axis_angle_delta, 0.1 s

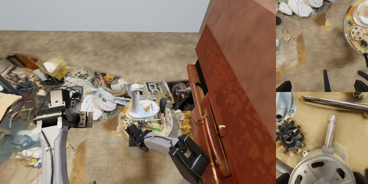R 291 -11 25, 41 0 -91, 0 -100 0, 91. L 272 273 311, 46 -2 -89, 0 -100 2, 92. Camera -62 26 893, 66 -3 -75, -2 -100 2

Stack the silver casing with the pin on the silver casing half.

right position: -0.1 -0.3 -0.2; rotation: -0.92 -0.05 -0.39 1.0; gripper: 6.8
left position: 0.0 0.0 0.0
